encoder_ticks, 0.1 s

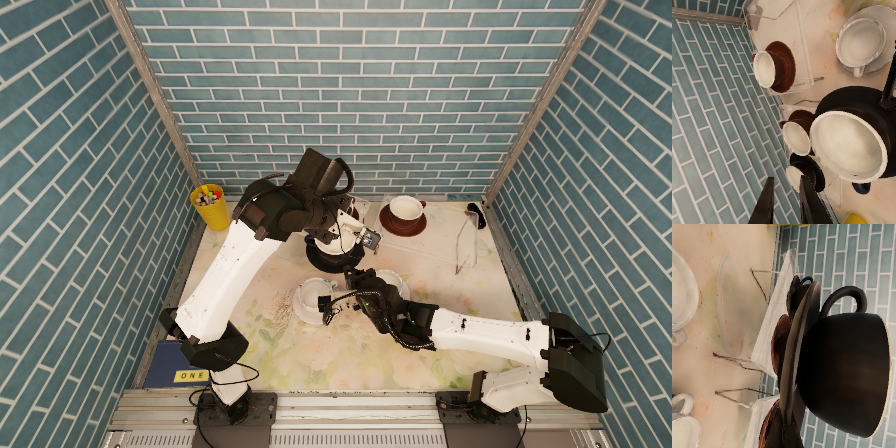R joints 64 81 49 10 36 -77, 272 22 233, 86 42 -30, 27 12 96, 4. L joints -44 101 138 -81 -2 87, 297 32 409, 55 -46 -70, -54 44 -72, 18. Camera -132 57 892, 65 -1 -76, -1 -100 0
2774,2965,2611,2158,2456,1177,4,1553,3200,3617,1123,2021,3038,18

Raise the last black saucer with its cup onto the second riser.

2740,2908,2582,2075,2482,1198,0,1553,3200,3617,1123,2021,3038,18
